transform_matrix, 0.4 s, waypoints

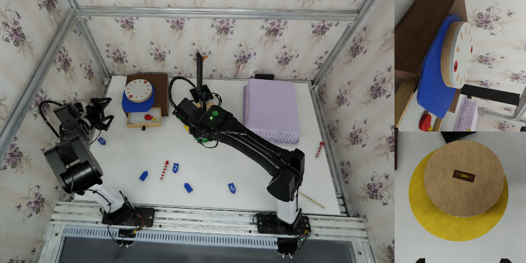R 309 20 240, 61 -1 -79, 0 -100 1, 56. L 413 431 163, 84 -42 -33, 29 -15 95, 90. Camera -140 16 950, 50 3 -86, 5 -100 -1
right matrix: 0.794 0.002 0.608 0.309 0.010 -1.000 -0.009 0.020 0.608 0.013 -0.794 0.240; gripper: 0.056
left matrix: 0.450 0.289 0.845 0.413 0.893 -0.151 -0.424 0.431 0.005 0.945 -0.326 0.163; gripper: 0.090

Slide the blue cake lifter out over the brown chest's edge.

right matrix: 0.793 0.001 0.609 0.310 0.010 -1.000 -0.010 0.020 0.609 0.014 -0.793 0.240
left matrix: 0.513 0.609 0.605 0.440 0.858 -0.338 -0.387 0.423 -0.031 0.717 -0.696 0.100; gripper: 0.089
